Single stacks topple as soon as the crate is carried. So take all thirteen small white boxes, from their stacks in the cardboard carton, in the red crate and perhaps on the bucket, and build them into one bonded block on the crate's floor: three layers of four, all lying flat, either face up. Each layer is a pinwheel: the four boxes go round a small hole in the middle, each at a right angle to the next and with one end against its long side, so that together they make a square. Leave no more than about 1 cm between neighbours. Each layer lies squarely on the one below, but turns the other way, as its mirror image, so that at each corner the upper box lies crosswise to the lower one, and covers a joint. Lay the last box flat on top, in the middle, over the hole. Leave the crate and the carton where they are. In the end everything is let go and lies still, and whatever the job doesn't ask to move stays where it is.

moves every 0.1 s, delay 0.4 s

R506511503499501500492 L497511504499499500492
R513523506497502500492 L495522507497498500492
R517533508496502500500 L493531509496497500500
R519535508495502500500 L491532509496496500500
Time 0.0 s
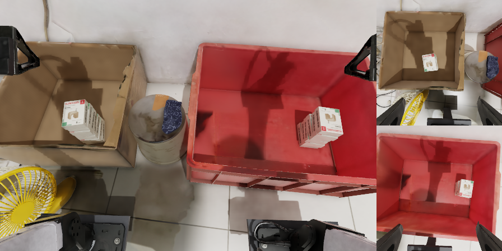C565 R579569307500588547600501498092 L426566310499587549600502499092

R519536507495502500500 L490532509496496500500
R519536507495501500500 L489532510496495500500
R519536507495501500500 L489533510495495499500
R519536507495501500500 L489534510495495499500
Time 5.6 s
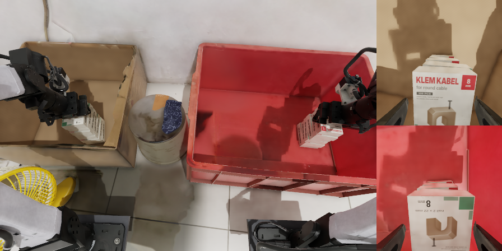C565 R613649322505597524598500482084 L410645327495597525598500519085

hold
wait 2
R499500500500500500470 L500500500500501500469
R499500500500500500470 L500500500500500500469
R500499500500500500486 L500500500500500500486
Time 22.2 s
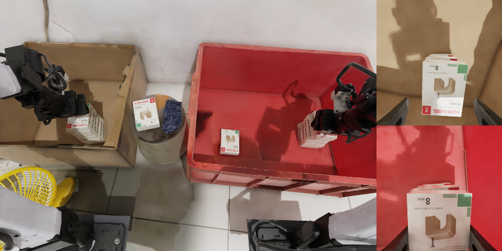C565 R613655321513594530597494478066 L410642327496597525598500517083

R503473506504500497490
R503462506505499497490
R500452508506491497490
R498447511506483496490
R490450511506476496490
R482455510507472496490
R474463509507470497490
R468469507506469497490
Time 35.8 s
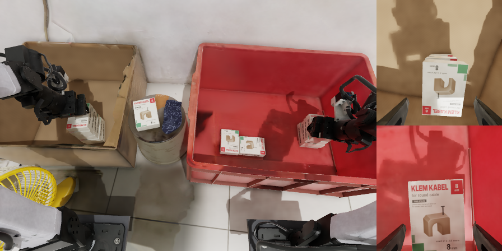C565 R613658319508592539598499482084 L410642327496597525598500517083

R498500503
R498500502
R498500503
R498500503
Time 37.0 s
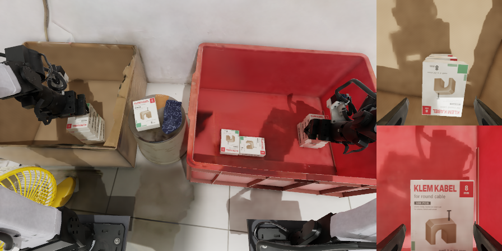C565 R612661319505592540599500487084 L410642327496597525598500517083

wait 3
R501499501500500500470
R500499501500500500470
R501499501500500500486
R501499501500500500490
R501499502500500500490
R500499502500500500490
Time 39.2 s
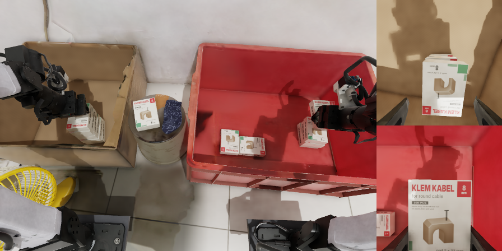C565 R605643323504590544600500491065 L410642327496597525598500517083

R464524498497505501490
R466528496496505501490
R466531495496505501490
R465529497497505500490
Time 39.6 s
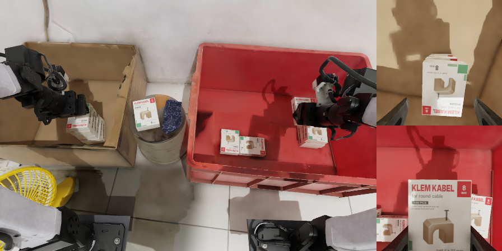C565 R592646326503589545600500492065 L410642327496597525598500517083

R466528497498505500490
R466526496498505500490
R470524495498505500490
R474521495498505499490
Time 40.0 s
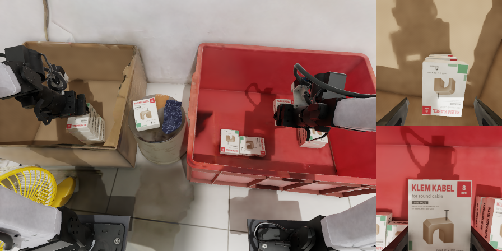C565 R580653329502589545600501493065 L410642327496597525598500517083

R480518495498505499490
R488512495498505499490
R496512496499505499490
R500512498501504498490
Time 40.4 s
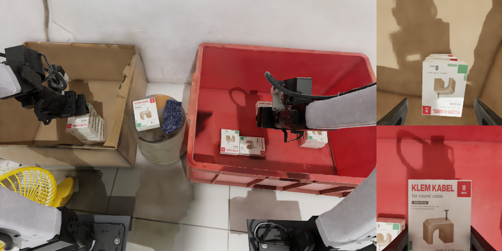C565 R568660331501589545600502494065 L410642327496597525598500517083

R501513497500503498490
R500513495499503498490
R500512494499503499490
R499511495
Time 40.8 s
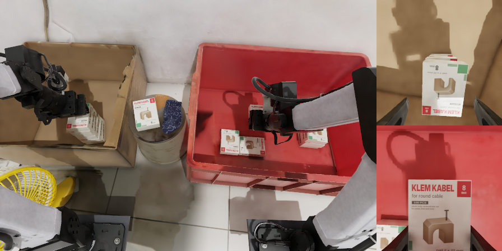C565 R564665331501590544600502492065 L410642327496597525598500517083

R499511495
R500510494
R500507494
R499504495
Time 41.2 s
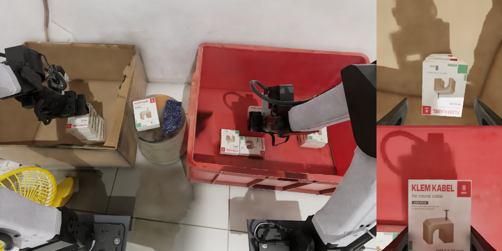C565 R564668331502590544600502491065 L410642327496597525598500517083

R499503495
R499503495
R499502495
R500502495
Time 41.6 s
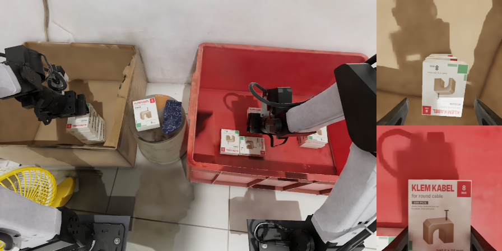C565 R564670331502590544600502491065 L410642327496597525598500517083

R500502494
R501502495
R501501497
hold
hold
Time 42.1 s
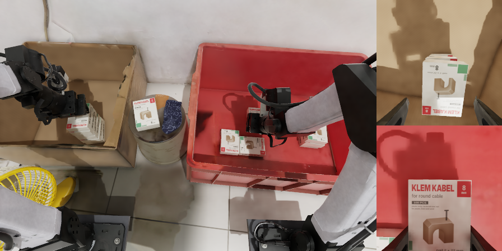C565 R564671331503590544600502490065 L410642327496597525598500517083

hold
hold
hold
R500506500
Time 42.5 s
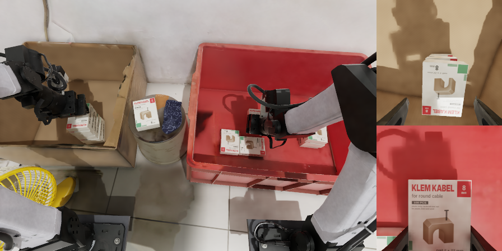C565 R564671330504590544599501489065 L410642327496597525598500517083

R500512500
R500516498
R500516496
R500512498
R500508499
R499507496498499500490
R499506495497499500490
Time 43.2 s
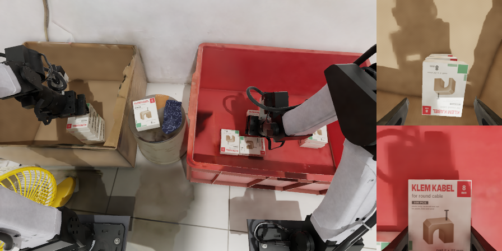C565 R564674330504590544599501489065 L410642327496597525598500517083

R499506493496499500490
R499505494496499500490
R499504496
R499502499
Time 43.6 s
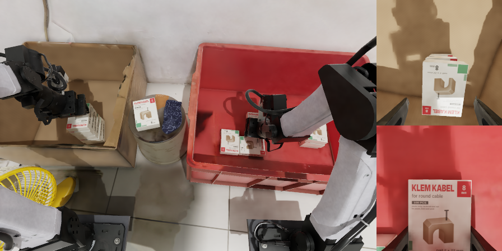C565 R564677329504590544599501489065 L410642327496597525598500517083

R499502499
R499502500
R499502500
hold
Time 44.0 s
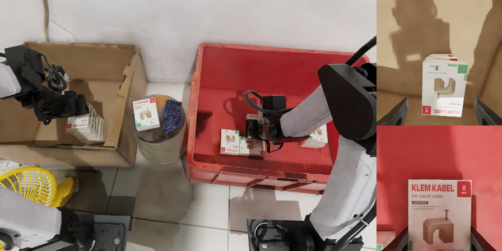C565 R564678328504591541599500489065 L410642327496597525598500517083

R499500502
R499499503
R499499503
R499499503
R499499502
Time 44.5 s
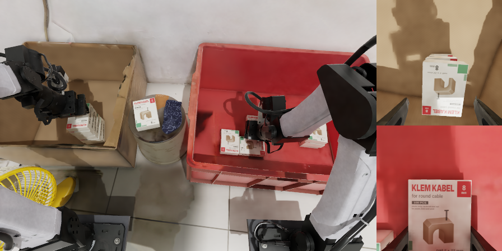C565 R564678327504592540599500489065 L410642327496597525598500517083

hold
hold
hold
R500499502501500500520
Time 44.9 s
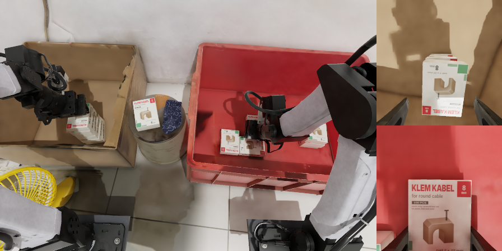C565 R564678327504592540599500489065 L410642327496597525598500517083

R500498503501500500520
R500489509504500500513
R500480515507500500500
R499468515508500500500
R499457515508500500500
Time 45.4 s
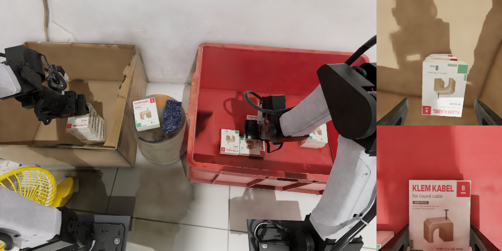C565 R564678327504592540599500489077 L410642327496597525598500517083

R500449512507500501500
R500450507506500501500
R515451501503500500500
R531452495501501500500
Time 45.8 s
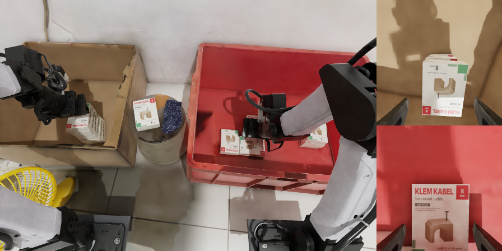C565 R564675329504591542599500489084 L410642327496597525598500517083

R542451493500501500500
R547449495501501499500
R546450497502499499500
R547452496501498499500
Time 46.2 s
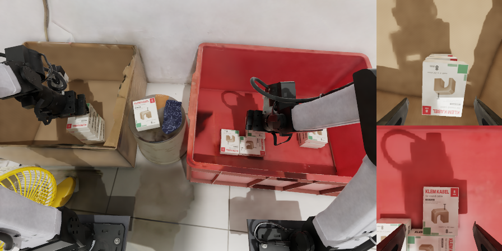C565 R564664329504590543600500490084 L410642327496597525598500517083

R545462494500497500500
R543470494500497500500
R537477495500497500500
R537486494500497500500
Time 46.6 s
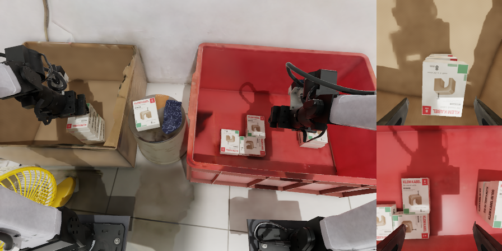C565 R581650323506594534599499486084 L410642327496597525598500517083

R539494494500497500500
R537501492498498500500
R531513491497498501500
R525519492497498501500
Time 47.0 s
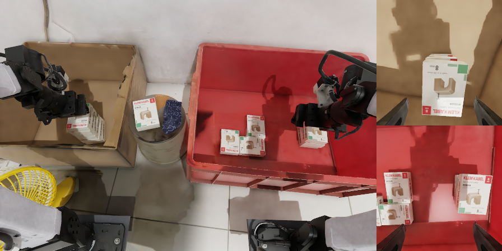C565 R594643319505596529599499486084 L410642327496597525598500517083

R523520493498498501500
R520516496499499501500
R514507499
R509507501
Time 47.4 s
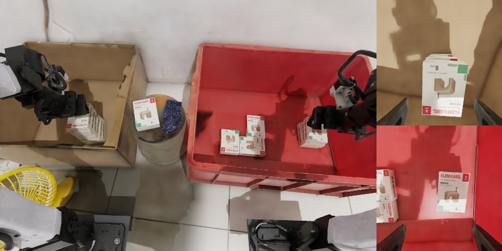C565 R606645316505597526599499486084 L410642327496597525598500517083

R505508503
R504511501
R502511498
R501511496
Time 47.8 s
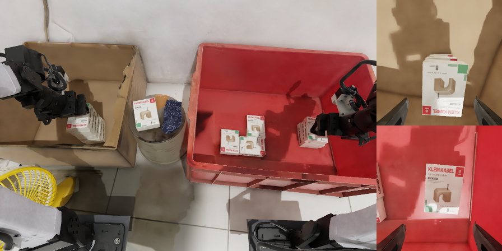C565 R610650314504597522599499487084 L410642327496597525598500517083

R500511495
R499513493
R498513492
R498511490498501503500
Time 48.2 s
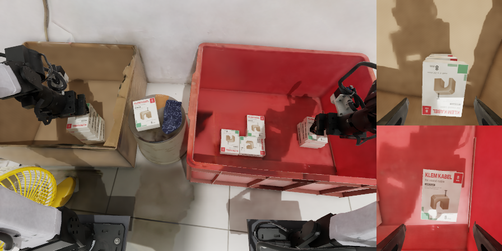C565 R612653316505597524599498488084 L410642327496597525598500517083

R497509491498501503500
R498506492
R498505492
R499505492
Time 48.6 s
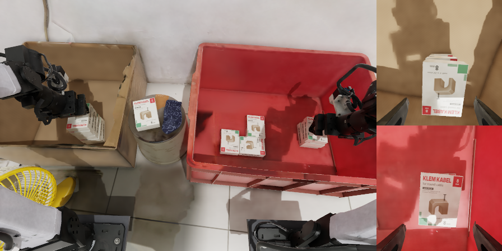C565 R612655317505597525599498488084 L410642327496597525598500517083

R499505492
R498505493
R498504495
R498502498
hold
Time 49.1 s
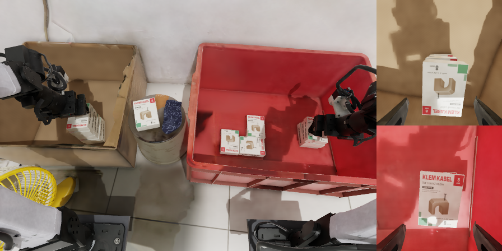C565 R612656316504597524599499488084 L410642327496597525598500517083

hold
hold
hold
R500506500501502499500
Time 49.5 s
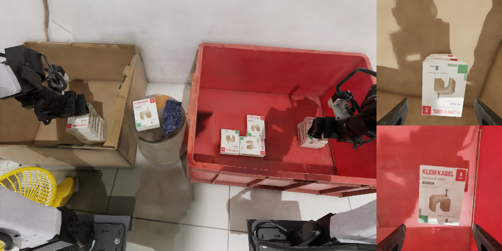C565 R612657315503597523599500487084 L410642327496597525598500517083

R500512500501503499500
R499515498499504500500
R498515498498505501500
R499511500499505501500
R500509500499505500500
R499509500499505500500
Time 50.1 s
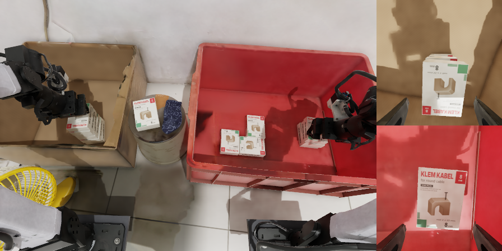C565 R612659315504597525599499487084 L410642327496597525598500517083

R499509500499505500500
R499508499499505499500
R500505499499504499500
R501502499499503499500
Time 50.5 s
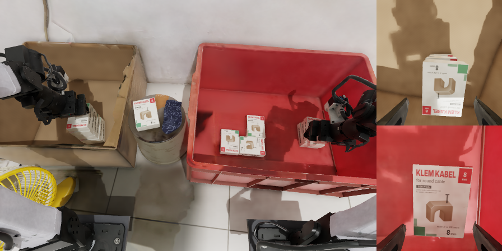C565 R612663315504597525599500484084 L410642327496597525598500517083

R501501499499503499500
hold
hold
hold
